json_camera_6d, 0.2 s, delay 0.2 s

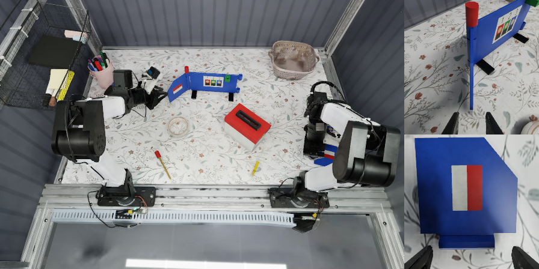R 423 53 882, 29 54 79, -30 84 -46, 79. L -159 -169 936, 64 -27 72, 67 65 -36, 26. Camera 840, -1 -47 -88
{"right": {"position": [0.423, 0.053, 0.882], "rotation": [0.908, 0.100, -0.407, -0.299, 0.835, -0.462], "gripper": 0.079}, "left": {"position": [-0.159, -0.169, 0.936], "rotation": [0.368, -0.714, -0.595, 0.671, 0.647, -0.362], "gripper": 0.026}}

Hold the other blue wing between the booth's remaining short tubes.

{"right": {"position": [0.427, 0.052, 0.894], "rotation": [0.913, 0.095, -0.398, -0.282, 0.851, -0.443], "gripper": 0.080}, "left": {"position": [-0.159, -0.169, 0.936], "rotation": [0.367, -0.714, -0.596, 0.670, 0.648, -0.363], "gripper": 0.026}}
